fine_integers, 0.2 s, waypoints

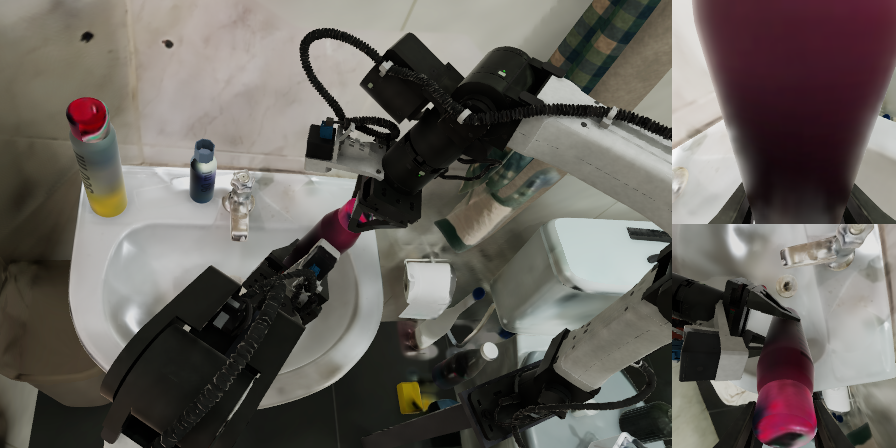R 284 -84 161, 3 28 -96, 86 -50 -12, 40. L 287 -47 28, 61 -76 -22, -79 -58 -19, 53. Camera 46 194 701, 36 -38 -85, -35 -90 26
28370,-8368,16081,-25257,-14181,-2447,3953,28702,-4710,2776,18524,-11244,16356,5341

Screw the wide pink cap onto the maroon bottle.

28392,-8279,15262,-27798,-7455,-1514,0,28775,-4692,3032,18525,-11043,16513,1373
